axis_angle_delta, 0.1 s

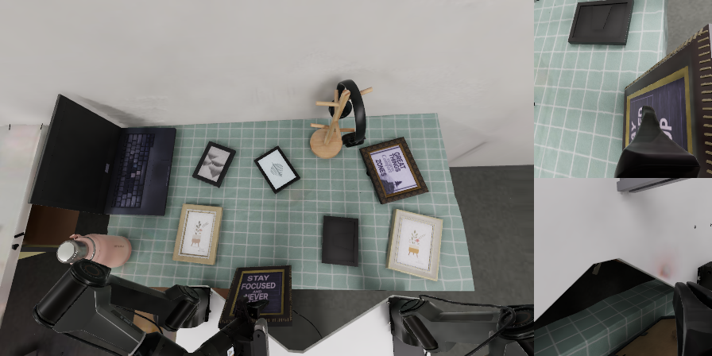R -114 -14 180, -11 61 -78, 3 79 61, 0. L 2 75 189, 33 -53 -78, -94 -7 -34, 42. Camera 153 8 893, 27 10 -96, 4 -100 -9

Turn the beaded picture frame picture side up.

left position: -1.6 -1.4 1.0; rotation: -0.75 0.35 -0.55 3.7
